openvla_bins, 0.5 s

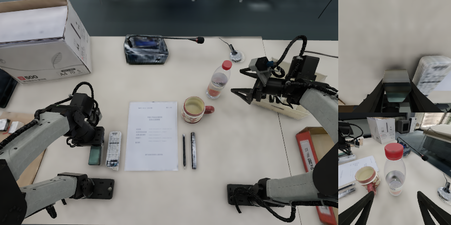R 254 -115 640, -80 -27 54, 48 -82 30, 87. L -287 120 700, 2 46 89, 100 0 -3, 43. Camera 728, 0 -34 -94

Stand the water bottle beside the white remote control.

128 128 128 128 128 128 237 128 128 128 128 128 129 0
